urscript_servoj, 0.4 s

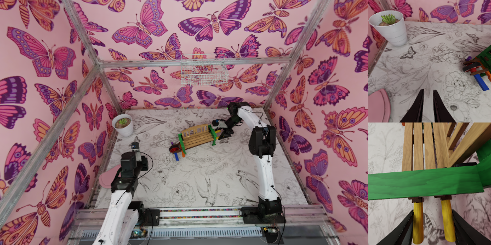R joints 8 143 130 -83 -35 -96, 445 -145 70, -16 57 -81, 98 22 -4, 61. L joints 1 40 23 -18 1 0, 267 306 132, 81 0 -58, 1 -100 1, 19. Camera -125 71 887, 64 0 -77, -2 -100 -2
servoj([0.1376, 2.4971, 2.2732, -1.4486, -0.6164, -1.6748]) # right
rq_move(88) # right
servoj([0.0141, 0.6982, 0.4001, -0.3200, 0.0091, -0.0030]) # left
rq_move(204) # left

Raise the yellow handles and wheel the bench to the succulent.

servoj([0.1761, 2.1966, 1.9434, -1.2819, -0.5285, -1.4897]) # right
rq_move(96) # right
